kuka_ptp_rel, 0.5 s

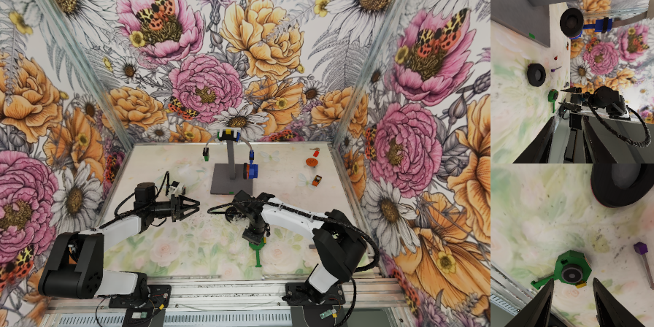R joints 47 92 60 -57 -1 -15, 188 -99 64, 3 4 -100, 88 -48 1, 55. L joints -4 80 31 11 70 -52, 269 125 150, 20 -96 -21, 1 -21 98, 38. Camera -140 -58 887, 64 -1 -77, -1 -100 0

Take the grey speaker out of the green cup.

R: PTP_REL {A1 0.09, A2 0.69, A3 -1.80, A4 1.25, A5 -0.04, A6 -0.19}
R: GRIP(56.0)
L: GRIP(38.1)
